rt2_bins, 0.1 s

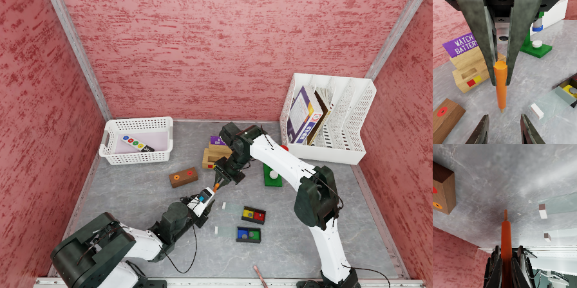R 311 48 130, -23 47 -85, -64 -73 -23, 12. L 276 83 99, 77 -57 -28, -63 -74 -22, 36. Camera -128 71 884, 64 -2 -77, 0 -100 2

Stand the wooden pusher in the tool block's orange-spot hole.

0 128 128 128 128 128 128 255 128 128 128 128 128 128 157
